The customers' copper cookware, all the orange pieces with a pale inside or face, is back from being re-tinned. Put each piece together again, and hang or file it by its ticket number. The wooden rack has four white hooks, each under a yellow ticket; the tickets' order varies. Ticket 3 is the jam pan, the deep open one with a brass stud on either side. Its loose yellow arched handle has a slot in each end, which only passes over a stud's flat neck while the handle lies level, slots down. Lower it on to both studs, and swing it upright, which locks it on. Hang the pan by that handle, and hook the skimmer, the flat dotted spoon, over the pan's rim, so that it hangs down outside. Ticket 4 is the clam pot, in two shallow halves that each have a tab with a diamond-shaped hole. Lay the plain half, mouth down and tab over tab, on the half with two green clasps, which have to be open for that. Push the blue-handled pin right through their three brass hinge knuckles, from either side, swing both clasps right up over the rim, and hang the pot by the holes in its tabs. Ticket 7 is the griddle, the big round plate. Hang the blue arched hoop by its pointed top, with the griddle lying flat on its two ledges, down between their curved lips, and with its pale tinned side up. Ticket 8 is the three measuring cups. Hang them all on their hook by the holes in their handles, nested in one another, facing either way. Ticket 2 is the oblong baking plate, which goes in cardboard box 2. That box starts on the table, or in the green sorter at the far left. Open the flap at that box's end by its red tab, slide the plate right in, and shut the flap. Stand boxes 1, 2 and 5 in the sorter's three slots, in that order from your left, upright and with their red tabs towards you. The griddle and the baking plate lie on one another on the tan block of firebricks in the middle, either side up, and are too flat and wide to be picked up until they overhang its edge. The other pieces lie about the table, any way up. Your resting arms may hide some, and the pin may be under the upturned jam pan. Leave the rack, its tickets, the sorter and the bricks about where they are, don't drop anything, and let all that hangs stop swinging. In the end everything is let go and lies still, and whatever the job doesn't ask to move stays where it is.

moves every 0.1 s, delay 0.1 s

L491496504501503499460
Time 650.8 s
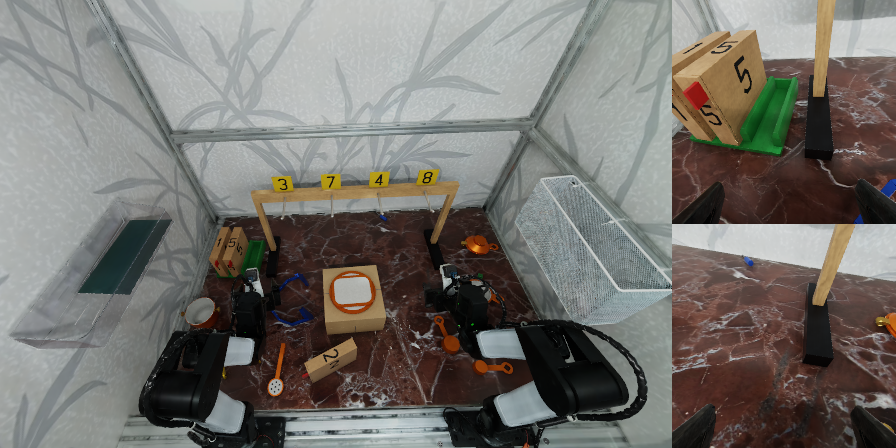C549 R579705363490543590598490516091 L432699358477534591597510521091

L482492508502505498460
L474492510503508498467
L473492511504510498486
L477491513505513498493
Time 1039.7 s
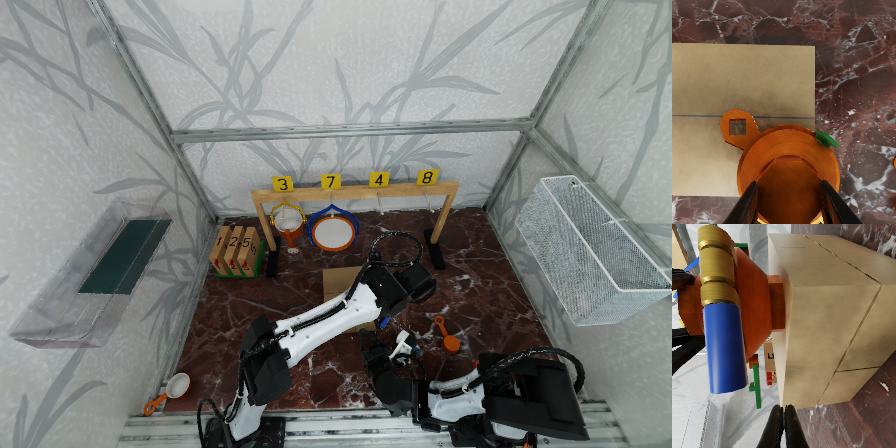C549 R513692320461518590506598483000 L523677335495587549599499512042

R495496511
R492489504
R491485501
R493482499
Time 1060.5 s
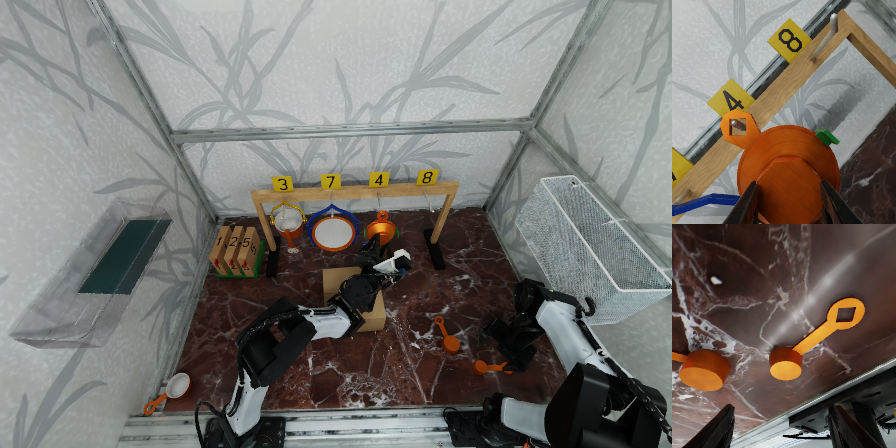C549 R599702304480597484564500423065 L529658370533479592568573493042

L500491479
L501491480
L502491481
L502491482
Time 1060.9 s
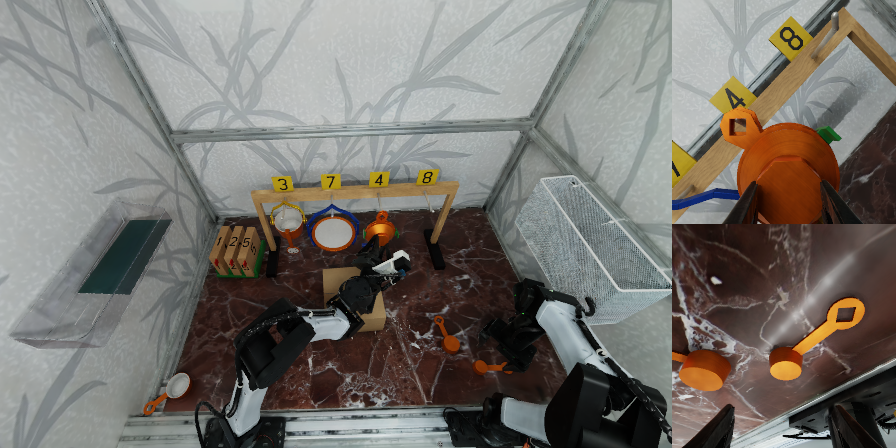C549 R599702304480597484564500423065 L528658370532479592568573493042

L502491482
L502492486
L503493490
L500487496503500498490
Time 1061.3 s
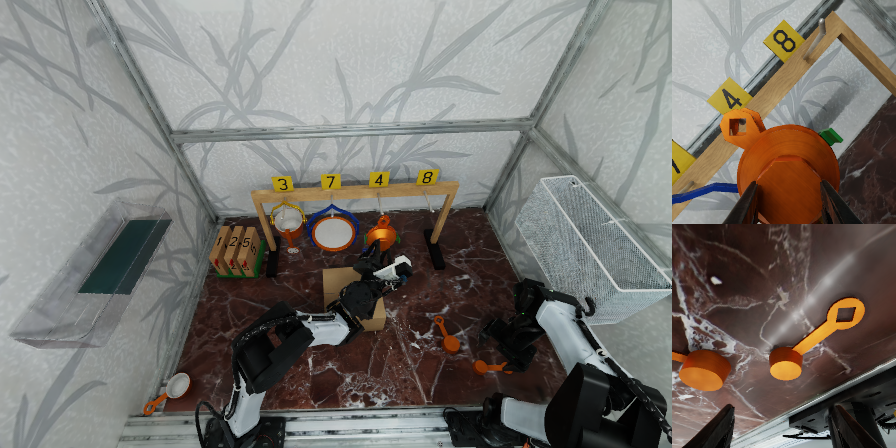C549 R599702304480597484564500423065 L530661365534482592566575490042

L496481500504499496490
L496481500504499495490
L497482500504500495490
L498486500503500496490
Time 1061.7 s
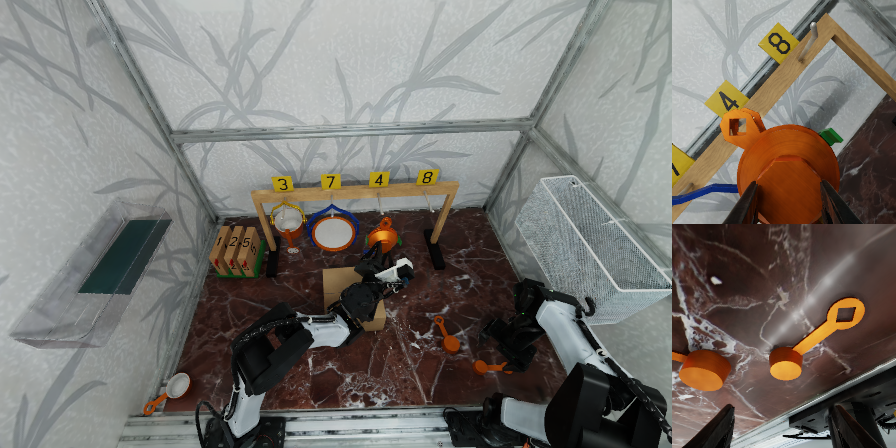C549 R599702304480597484564500423065 L530659365534481592566574491042

L499490500502500497490
L500493500
L500495501
L501496501
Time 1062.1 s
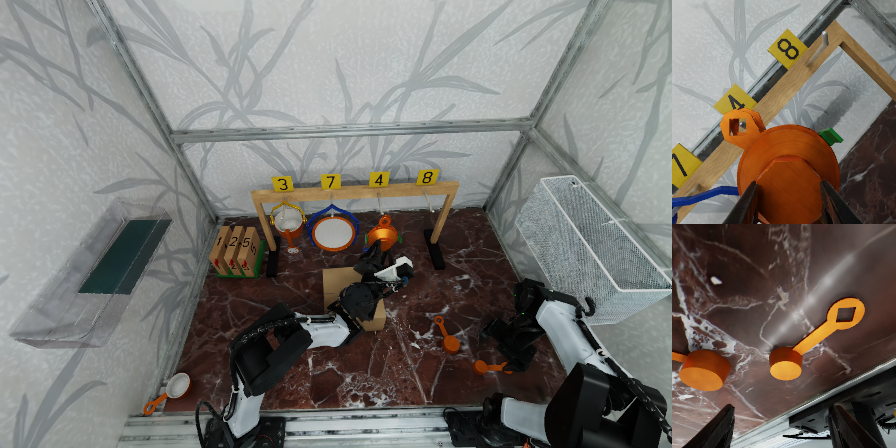C549 R599702304480597484564500423065 L529657365533479592568573492042

L500498501
hold
hold
hold
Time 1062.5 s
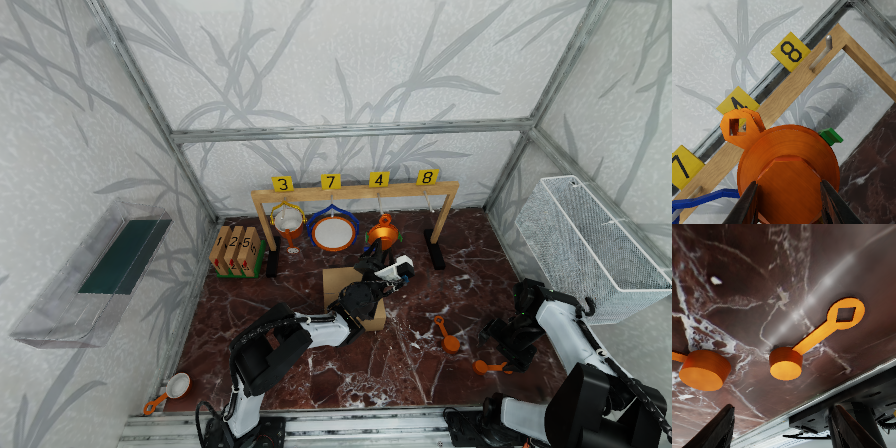C549 R599702304480597484564500423065 L529656365533478592568573493042

L499501504
L499501507
L498501509
L499503510
L501507510
L504509509
